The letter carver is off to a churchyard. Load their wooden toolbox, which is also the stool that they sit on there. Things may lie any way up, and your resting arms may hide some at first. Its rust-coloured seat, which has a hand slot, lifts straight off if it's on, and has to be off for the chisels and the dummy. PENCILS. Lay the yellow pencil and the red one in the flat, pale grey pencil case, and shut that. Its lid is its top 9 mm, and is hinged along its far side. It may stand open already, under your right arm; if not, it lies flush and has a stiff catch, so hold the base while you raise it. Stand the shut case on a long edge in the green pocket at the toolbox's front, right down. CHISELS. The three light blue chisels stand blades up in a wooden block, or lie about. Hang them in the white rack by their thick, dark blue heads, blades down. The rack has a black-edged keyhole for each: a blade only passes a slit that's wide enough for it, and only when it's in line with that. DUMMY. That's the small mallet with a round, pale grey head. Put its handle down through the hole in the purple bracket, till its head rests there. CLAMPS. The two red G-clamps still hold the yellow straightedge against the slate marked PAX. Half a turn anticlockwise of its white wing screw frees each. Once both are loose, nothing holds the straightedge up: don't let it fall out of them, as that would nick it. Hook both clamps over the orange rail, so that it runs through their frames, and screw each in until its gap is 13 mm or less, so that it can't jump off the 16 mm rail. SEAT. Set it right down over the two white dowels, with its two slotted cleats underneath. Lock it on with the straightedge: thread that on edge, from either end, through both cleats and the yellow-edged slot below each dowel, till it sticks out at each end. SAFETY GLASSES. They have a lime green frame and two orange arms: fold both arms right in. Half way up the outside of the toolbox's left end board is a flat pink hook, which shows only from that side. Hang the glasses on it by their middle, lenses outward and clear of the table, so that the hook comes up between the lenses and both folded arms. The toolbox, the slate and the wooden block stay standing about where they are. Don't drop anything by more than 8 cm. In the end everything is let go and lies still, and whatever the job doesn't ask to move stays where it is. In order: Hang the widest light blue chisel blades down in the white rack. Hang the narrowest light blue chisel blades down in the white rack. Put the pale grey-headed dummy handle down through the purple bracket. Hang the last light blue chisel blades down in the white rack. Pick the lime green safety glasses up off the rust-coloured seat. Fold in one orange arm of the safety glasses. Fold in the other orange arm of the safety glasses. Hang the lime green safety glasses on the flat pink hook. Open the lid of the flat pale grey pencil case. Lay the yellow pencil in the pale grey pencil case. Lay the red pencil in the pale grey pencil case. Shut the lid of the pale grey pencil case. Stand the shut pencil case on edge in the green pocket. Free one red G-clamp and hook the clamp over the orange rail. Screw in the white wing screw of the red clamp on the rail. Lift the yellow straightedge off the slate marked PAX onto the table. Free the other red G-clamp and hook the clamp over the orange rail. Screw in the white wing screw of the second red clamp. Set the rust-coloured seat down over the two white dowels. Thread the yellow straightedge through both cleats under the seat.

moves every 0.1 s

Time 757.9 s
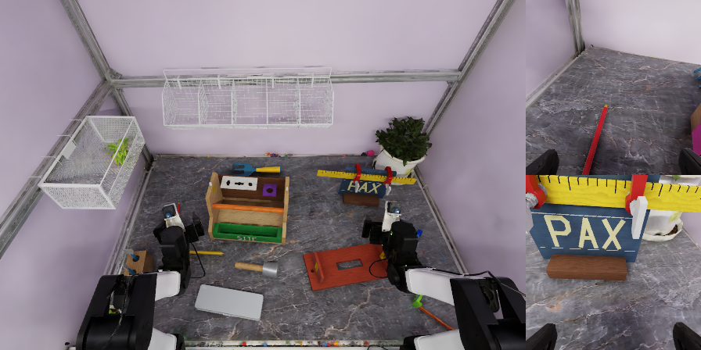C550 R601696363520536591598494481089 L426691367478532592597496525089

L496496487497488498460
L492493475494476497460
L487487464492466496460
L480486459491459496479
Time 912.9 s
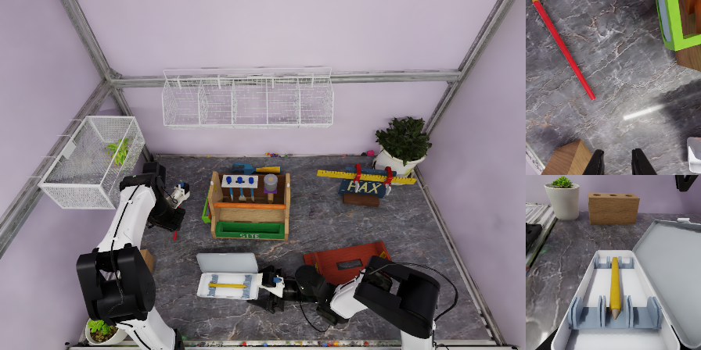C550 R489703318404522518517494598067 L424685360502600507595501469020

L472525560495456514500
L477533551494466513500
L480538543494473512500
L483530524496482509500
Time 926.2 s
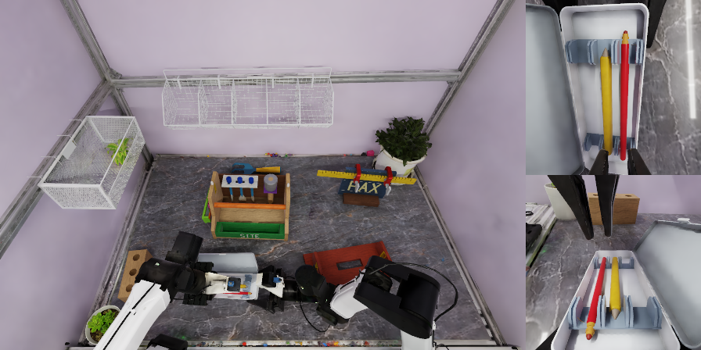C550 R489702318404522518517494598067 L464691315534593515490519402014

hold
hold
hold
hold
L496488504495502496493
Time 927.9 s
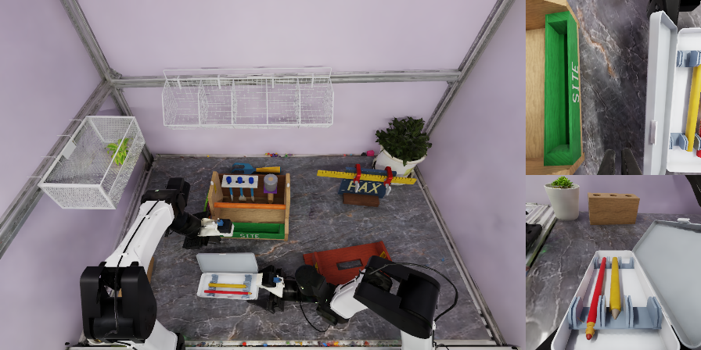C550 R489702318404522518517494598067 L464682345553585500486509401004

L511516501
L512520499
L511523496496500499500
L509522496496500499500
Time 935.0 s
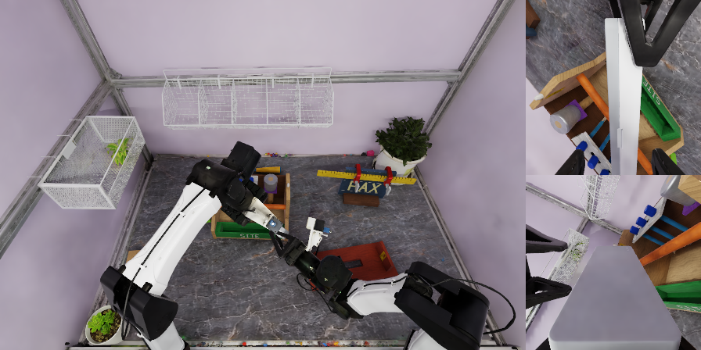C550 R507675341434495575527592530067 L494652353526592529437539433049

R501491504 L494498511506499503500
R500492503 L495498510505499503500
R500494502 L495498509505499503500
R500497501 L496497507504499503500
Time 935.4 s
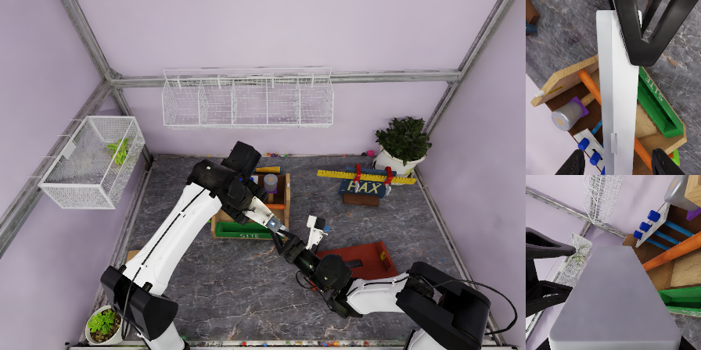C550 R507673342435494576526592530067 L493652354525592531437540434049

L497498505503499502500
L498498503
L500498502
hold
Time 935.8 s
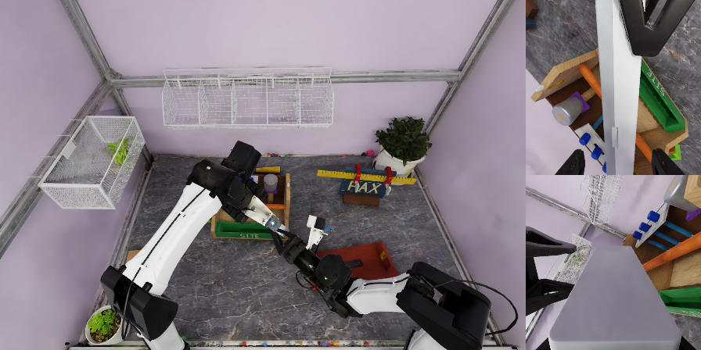C550 R507673342435494576526592529067 L493652355523591533436540434049

hold
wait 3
L500498500
L500498500
hold
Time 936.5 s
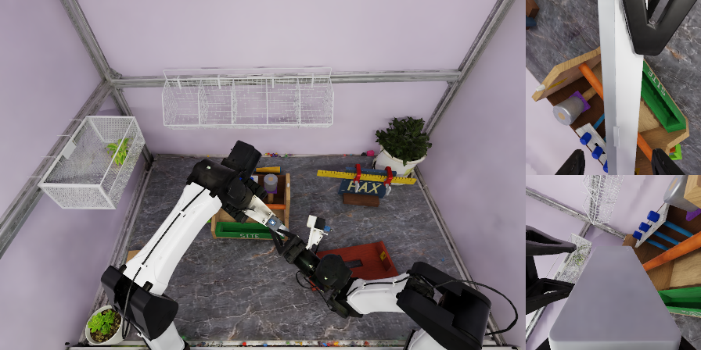C550 R507673342435494576526592529067 L493652356523591534436540434049

hold
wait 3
L500507501
L501512503
L501516505
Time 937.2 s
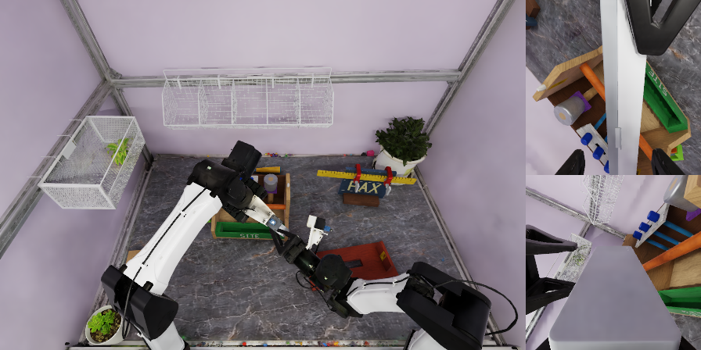C550 R507673342435494576526592529067 L493653356523591534436540434049

L500515504499500499500
L500513504
L501512503
L501512503499500499500
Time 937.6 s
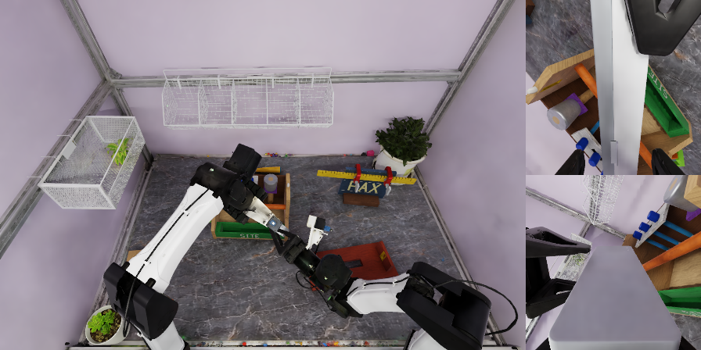C550 R507673342435494576526592529067 L493656357523591534437540434049

L502512502
L502512502
L501514502
L501510501
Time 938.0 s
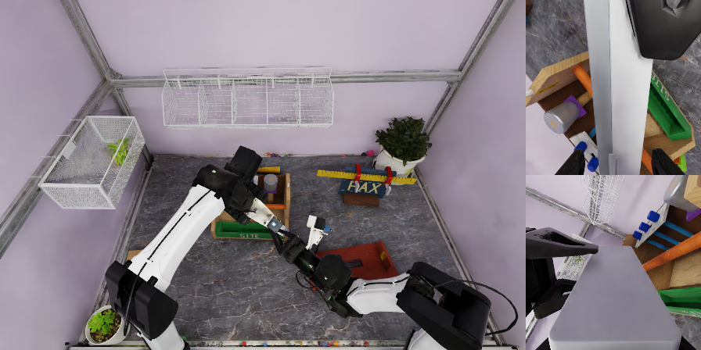C550 R507673342435494576526592529067 L493658358523591534437540434049

L500507501
L500506500
L500507499
L500507499
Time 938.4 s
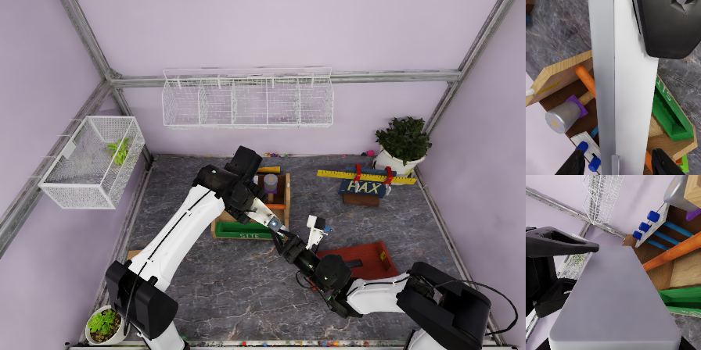C550 R507673342435494576526592529067 L494658358523591534437541434049

L500507499
L499505499
L499503499
hold
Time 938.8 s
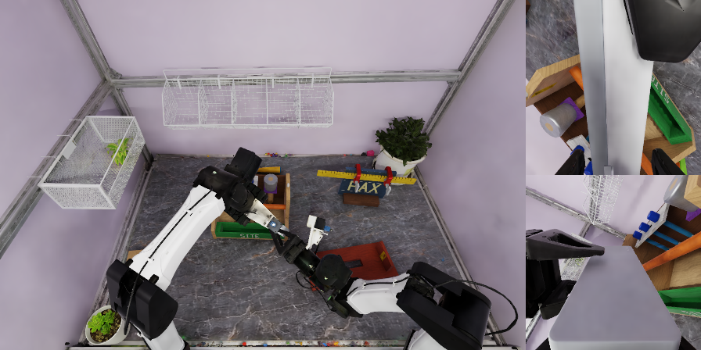C550 R507673342435494576526592530067 L493660358523592533437540433049

hold
L501498500
L500498500
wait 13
L500498500500500500460
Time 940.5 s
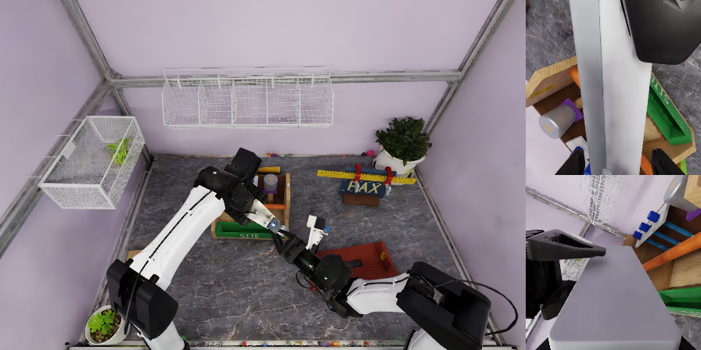C550 R507673342435494576526592530067 L493660358523592532437540433040

L500498500500500500460
L500498500500500500478
L500500499499500501487
L500500499499500501487
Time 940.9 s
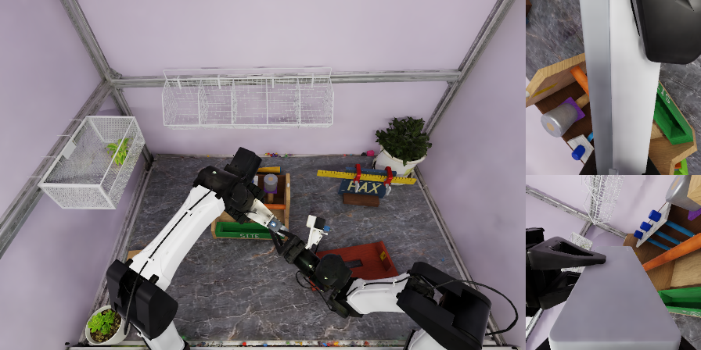C550 R506673342435494576526592530067 L494660359524591533437540433023

L500500499499500500487
R502502500 L500502498
R502503500 L500503498
R502503500 L500503499
R502503500 L500503498
R502503500 L500503499
R502503500 L500503499
R502503500 L500503498
R502503500 L500503499
R502503500 L500503499
R501502500 L500502499
R501502500 L500502499
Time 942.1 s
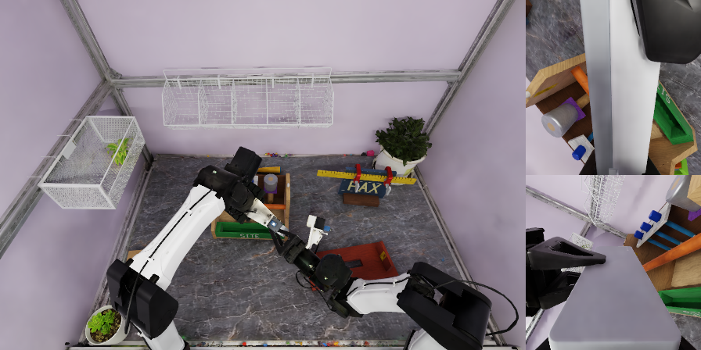C550 R506673342435494576526592530067 L494660358524591533437540433023

hold
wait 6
R500501501500500500514
R500501501500500500514
R500500501500500500512
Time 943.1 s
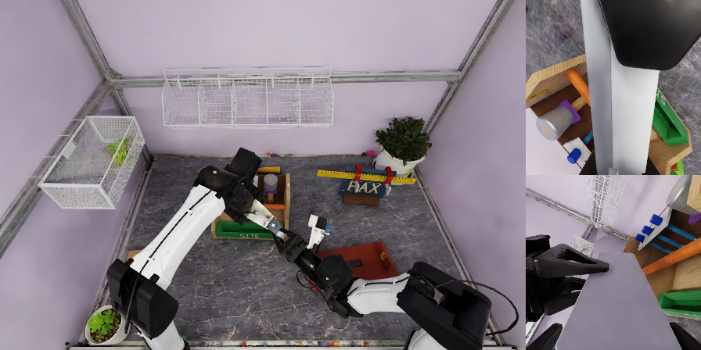C550 R507672343436492576524592531079 L493661357523593530437538432023

R497504499 L501498503
R496506499498498497500 L502496505503500500490
R497506499498498497500 L502496506503500499490
R512508482498498497500 L502496506503500499490
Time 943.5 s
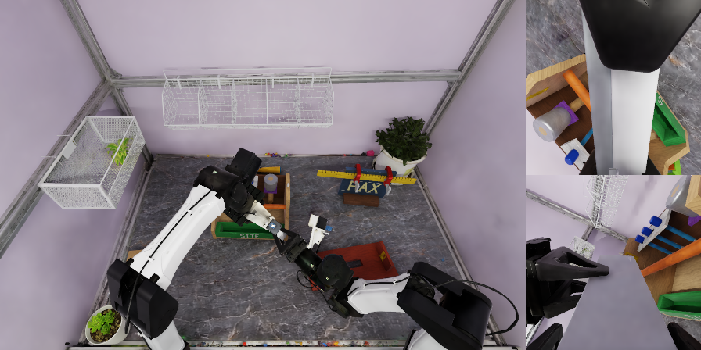C550 R508672342436492577525592530079 L493661357523593530437537432023

R528509465499498498500 L502496505503500499490
R546510478502506490500 L501497505
R554507501505513483500 L501497503
R555508526508520474500 L500498502
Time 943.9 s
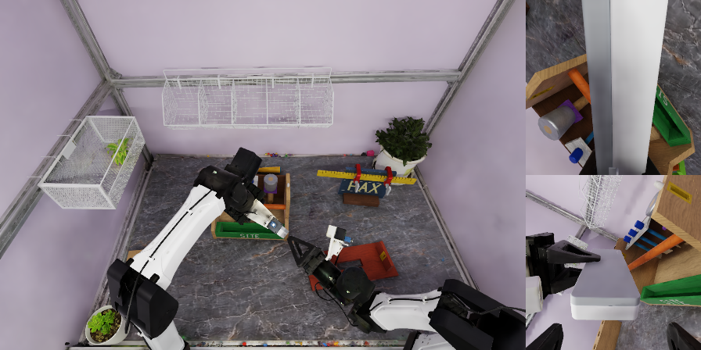C550 R522674337440496580534589530080 L494660358524592532437539433023

R558516538508523467500
R557526541507524462500 L494502502494489502490
R556530540505524460500 L490506504487478504490
R556527540506524460500 L485510505481468506490
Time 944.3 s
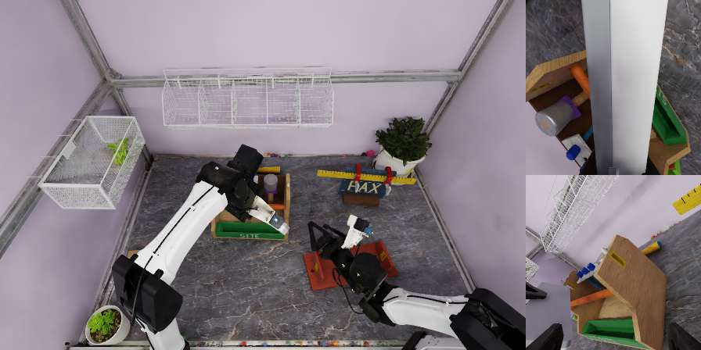C550 R542677349464505593567571522080 L494660361520593530444536426023

R556521540507524461500 L481515503478463507490
R556518542507524461500 L477519496475460508490
R555512543509524462500 L475518493474459508490
R556504544511523463500 L478530493476464508490
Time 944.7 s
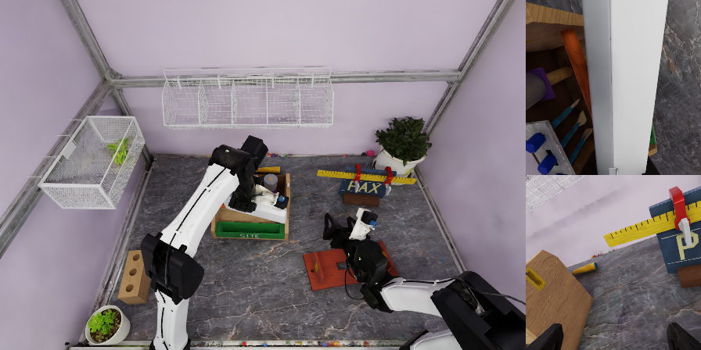C550 R562686360492512599592539503080 L489665366508598516473517405023

R556499544513523464500 L480543493479469507490
R552494547513521467500 L485551493484480506490
R547490551513519470500 L491553496490488505490
R530485544511512480500 L496541501495493503490
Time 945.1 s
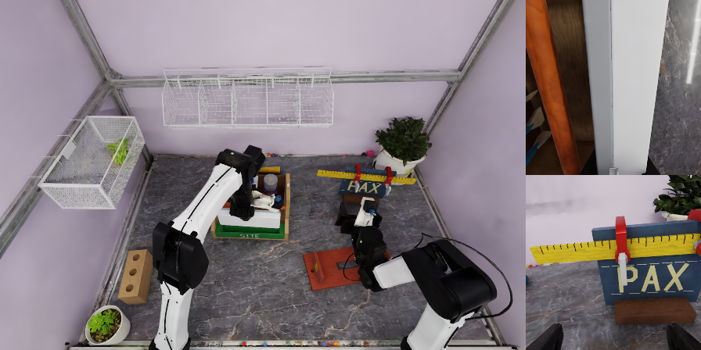C550 R580689374516505599598508484080 L485680365500600501491501400023

R516483534509506488500 L499529504498496502490
R504485518506502494500 L500514504
R499490510504500497500 L498509501
R499497505 L496508497497498502490
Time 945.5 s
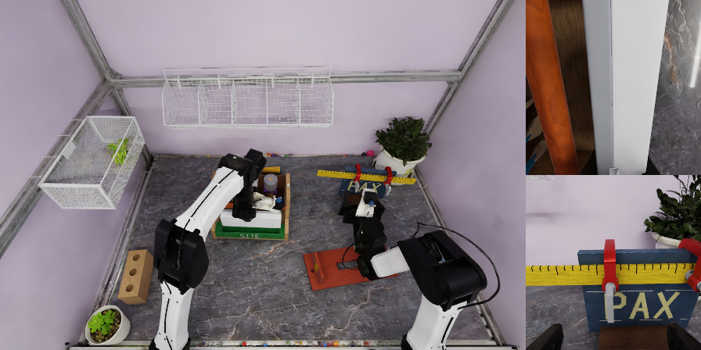C550 R583685380519499598598502481080 L486683368502600504493504400023

R499499504 L495509495496499503490
R499499504 L495509494496499503490
R499499504 L495509493496499503490
R499498504 L496508494496499503490
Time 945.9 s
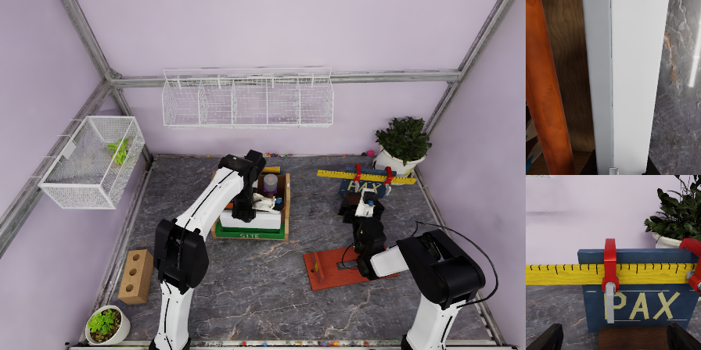C550 R583685380519498598598501481080 L485685367501600503493503400023

R499497503 L497505496497499502490
R499498501 L498502497
L499499498
L499497499
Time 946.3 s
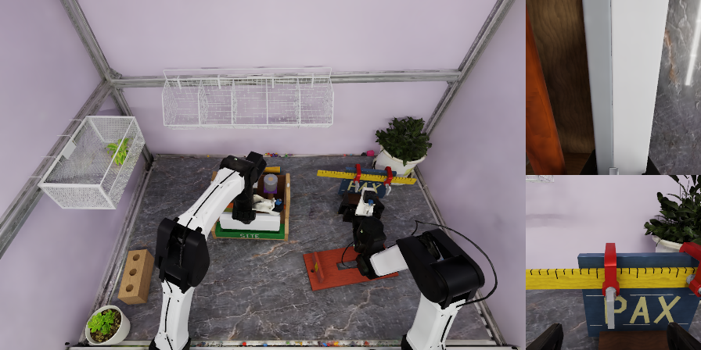C550 R583685381519497598598502481080 L485686367499600501494501400023

L500498499
L500498500
L500498501
L500498501
L500498501
L501498501
L500498501
L500498501
L500498501
L501498501
L501498501
L501498501
L501498500
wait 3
L500504501
L499509502501501500490
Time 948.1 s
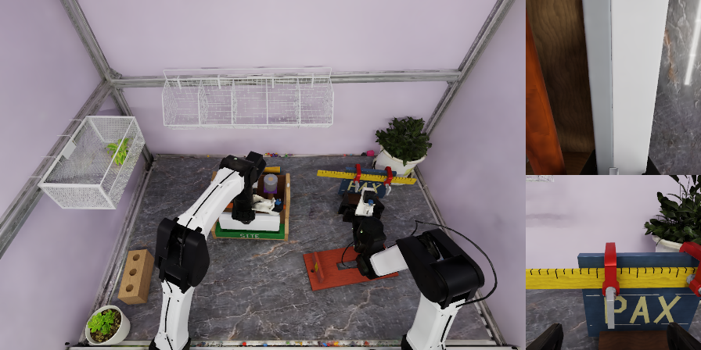C550 R583685381519497598598502481080 L485686367499600501494501400023

L500516502
L499522500
L499520500
L500516501
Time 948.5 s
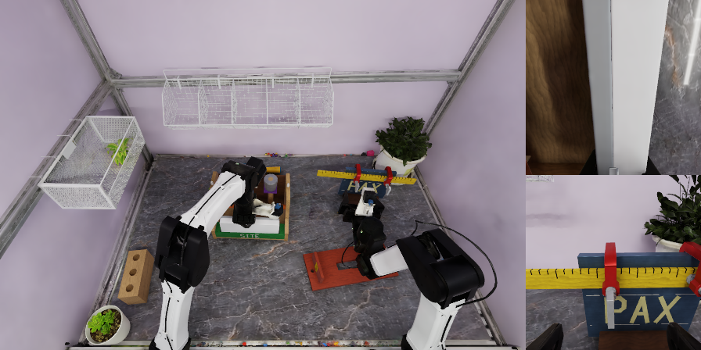C550 R583685381519497598598502481080 L484692366499600499494499400023

L501511502
L500511501
L500510500
L500511500
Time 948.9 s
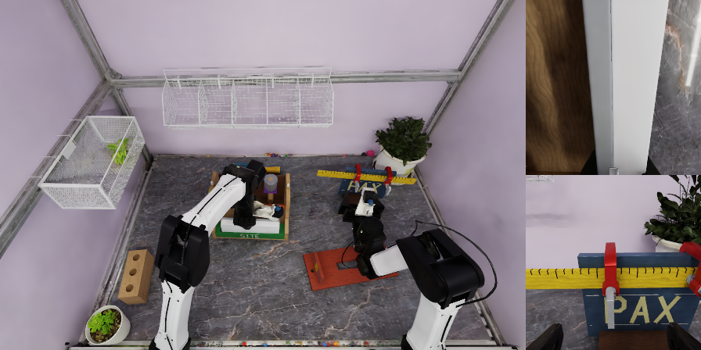C550 R583685381519497598598502481080 L485695367499600500494500400023

L500510500
L500508500
L500506499
L500504498
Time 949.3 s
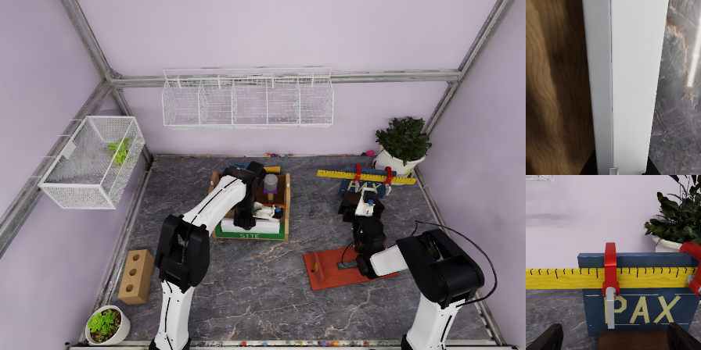C550 R583685381519497598598502481080 L485696367499600501494501400023

L500503498
L500503498
L500501498
L499501498
